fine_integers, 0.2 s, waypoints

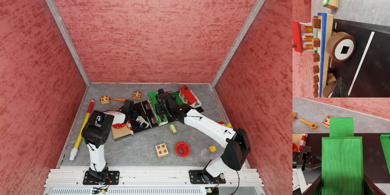R 364 -40 204, 69 24 -68, 34 -94 1, 56. L 382 42 51, 26 -80 -53, -36 43 -83, 0. Camera -119 58 886, 63 -1 -78, -1 -100 1
36356,-4003,20406,-27304,-4874,-11863,5584,38216,4152,5103,-7068,26140,-14912,0

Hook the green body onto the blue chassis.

36807,-3778,20994,-27000,-4572,-12444,1463,38239,4142,5203,-7134,26154,-14911,0
